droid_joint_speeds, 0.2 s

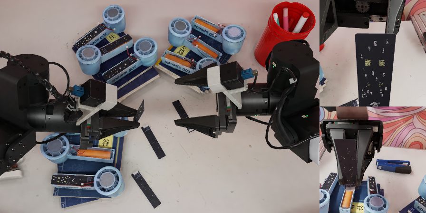R joints 21 74 38 18 -66 -24, 244 -51 230, 4 99 -13, 99 -3 12, 72. L joints -27 70 38 4 57 29, 221 38 209, 6 -97 -25, -100 -4 -7, 18. Camera -2 -3 711, 44 -2 -90, -2 -100 1

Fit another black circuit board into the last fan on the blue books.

[-0.16, -0.04, 0.33, -1.28, 0.03, -1.08, 0.21, -0.08, -0.19, 0.36, -1.20, -0.52, 0.53, 1.00]
